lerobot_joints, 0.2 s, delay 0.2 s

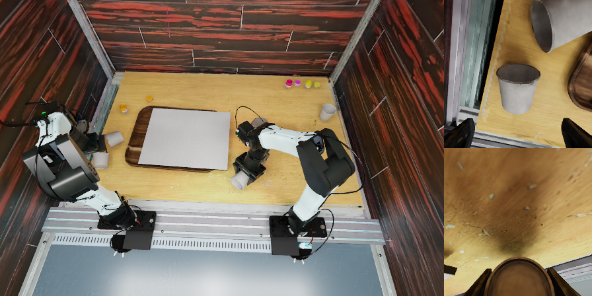R joints 35 96 54 -52 -19 78, 172 -113 40, -26 23 -94, -68 -73 1, 56. L joints 37 86 61 -60 3 20, 224 463 102, 11 3 -99, 29 -96 1, 87. Camera -190 -31 886, 50 1 -86, 3 -100 1
{"right_j1.pos": 35.1, "right_j2.pos": 95.8, "right_j3.pos": 53.9, "right_j4.pos": -52.4, "right_j5.pos": -19.4, "right_j6.pos": 78.1, "right_grip.pos": 61, "left_j1.pos": 36.6, "left_j2.pos": 85.9, "left_j3.pos": 61.3, "left_j4.pos": -59.5, "left_j5.pos": 2.8, "left_j6.pos": 19.8, "left_grip.pos": 96}

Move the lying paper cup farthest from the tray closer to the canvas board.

{"right_j1.pos": 35.2, "right_j2.pos": 98.1, "right_j3.pos": 51.3, "right_j4.pos": -46.8, "right_j5.pos": -19.3, "right_j6.pos": 78.1, "right_grip.pos": 58, "left_j1.pos": 36.5, "left_j2.pos": 85.4, "left_j3.pos": 61.5, "left_j4.pos": -59.4, "left_j5.pos": 2.7, "left_j6.pos": 19.9, "left_grip.pos": 97}
